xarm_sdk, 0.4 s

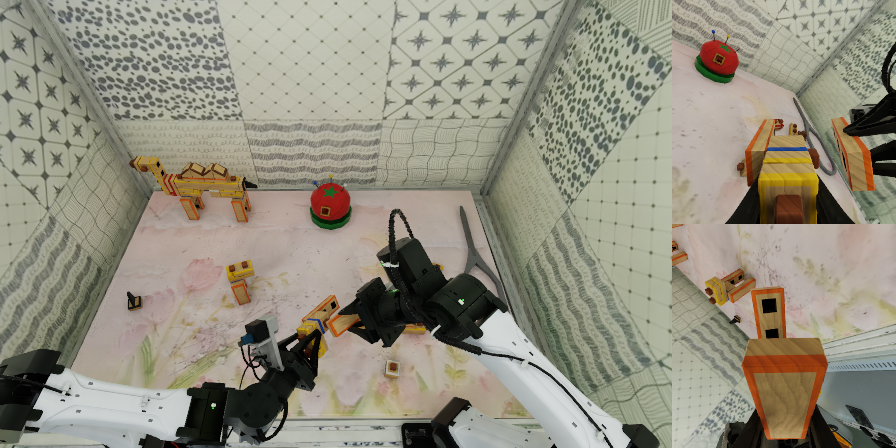R 164 -91 259, 16 67 -73, -68 -46 -57, 31. L 147 -18 224, 86 -49 -14, -32 -73 60, 31. Camera -107 -68 869, 63 0 -77, -1 -100 0
right.set_servo_cartesian([163.7, -91.1, 258.8, -141.8, 21.9, -39.2])
right.set_gripper_position(284)
left.set_servo_cartesian([146.9, -18.2, 223.8, 102.8, -52.0, 50.5])
left.set_gripper_position(289)

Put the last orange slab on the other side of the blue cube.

right.set_servo_cartesian([169.4, -83.4, 255.6, -141.2, 21.7, -38.6])
right.set_gripper_position(0)
left.set_gripper_position(0)
